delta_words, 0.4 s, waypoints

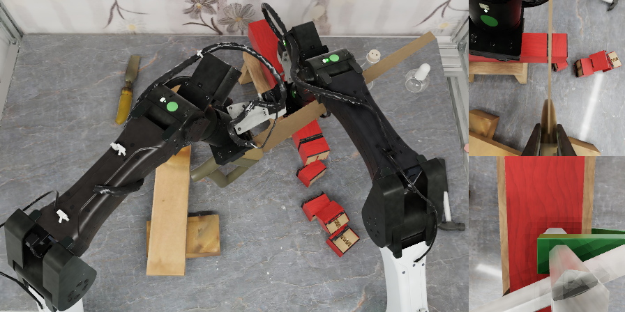R 121 834 488, -11 94 32, 95 0 32, 50. L 21 738 351, 53 83 18, 33 -1 -94, 17. Camera 958, -1 92 40, 100 1 0

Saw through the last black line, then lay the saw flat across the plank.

R right 1 down 8 tipnear 1 open 26 L right 8 down 4 near 10 ccw 2 tipleft 2 close 17
